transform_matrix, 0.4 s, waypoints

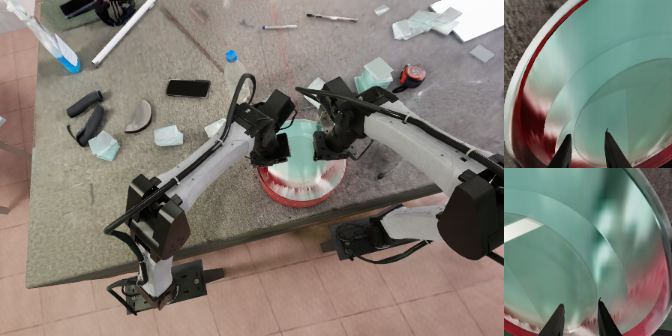R 229 -204 100, 2 22 -98, -12 -97 -22, 29. L 254 -84 95, -3 -25 -97, -9 -96 25, 29. Camera -1 -12 776, 35 0 -94, -23 -97 -9
right matrix: 0.992 -0.121 0.020 0.229 -0.122 -0.968 0.218 -0.204 -0.006 -0.219 -0.976 0.100; gripper: 0.029
left matrix: 0.995 -0.094 -0.031 0.254 -0.099 -0.963 -0.249 -0.084 -0.006 0.251 -0.968 0.095; gripper: 0.029

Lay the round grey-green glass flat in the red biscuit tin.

right matrix: 0.997 -0.077 -0.005 0.229 -0.070 -0.930 0.360 -0.175 -0.033 -0.359 -0.933 0.101; gripper: 0.028
left matrix: 0.989 -0.121 -0.083 0.235 -0.142 -0.938 -0.315 -0.106 -0.040 0.323 -0.945 0.090; gripper: 0.028
